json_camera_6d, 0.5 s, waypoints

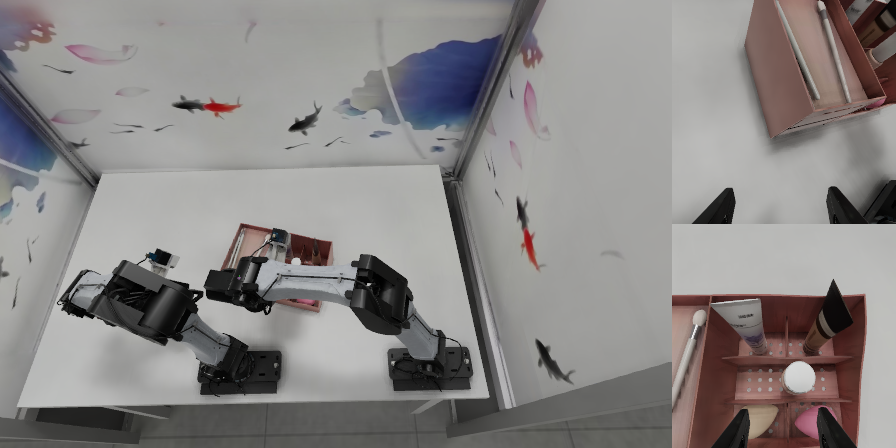R -122 106 923, 19 -20 96, 97 19 -15, 46. L -354 164 935, 62 -8 78, 78 21 -59, 60. Camera 990, -2 -52 -85
{"right": {"position": [-0.122, 0.106, 0.923], "rotation": [0.150, -0.962, -0.227, 0.970, 0.188, -0.153], "gripper": 0.046}, "left": {"position": [-0.354, 0.164, 0.935], "rotation": [0.118, -0.975, -0.187, 0.778, 0.208, -0.593], "gripper": 0.060}}

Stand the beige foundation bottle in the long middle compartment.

{"right": {"position": [-0.115, 0.100, 0.910], "rotation": [0.153, -0.962, -0.226, 0.970, 0.190, -0.149], "gripper": 0.046}, "left": {"position": [-0.354, 0.164, 0.935], "rotation": [0.118, -0.975, -0.187, 0.778, 0.208, -0.593], "gripper": 0.060}}
